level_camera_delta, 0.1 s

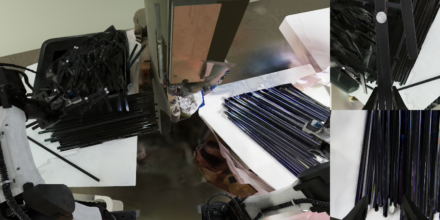R 548 659 193, -20 94 28, 62 -9 78, 50. L -360 567 284, 7 91 40, 49 32 -81, 20. Camera 798, 0 89 46, 100 0 0

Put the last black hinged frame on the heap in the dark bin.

R500500500500500500499 L484501544507486501480
